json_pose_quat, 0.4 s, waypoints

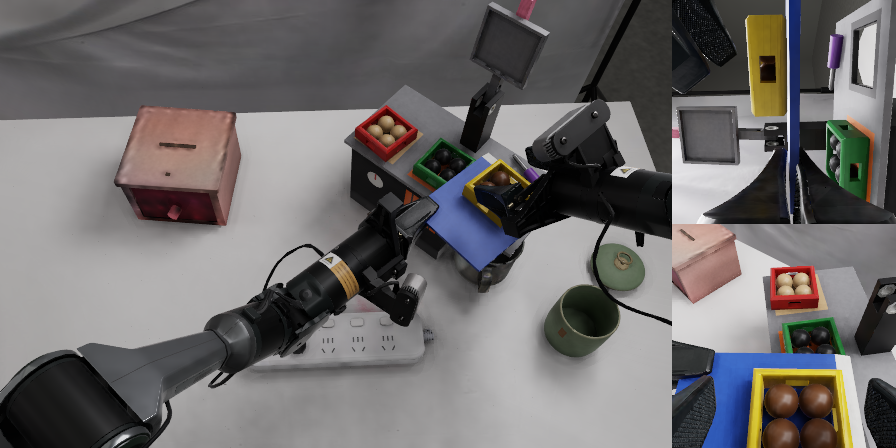R 405 -198 279, 62 52 -59, 63 -77 -2, 81. L 392 -106 222, 64 -77 -5, -3 3 -100, 4. Camera 8 6 847, 51 -1 -86, -2 -100 0
{"right": {"position": [0.405, -0.198, 0.279], "rotation": [0.162, -0.842, -0.295, -0.422], "gripper": 0.081}, "left": {"position": [0.392, -0.106, 0.222], "rotation": [0.235, -0.248, 0.679, -0.649], "gripper": 0.004}}

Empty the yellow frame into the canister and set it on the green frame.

{"right": {"position": [0.363, -0.248, 0.259], "rotation": [0.137, -0.870, -0.254, -0.399], "gripper": 0.082}, "left": {"position": [0.361, -0.151, 0.212], "rotation": [0.201, -0.210, 0.686, -0.666], "gripper": 0.000}}
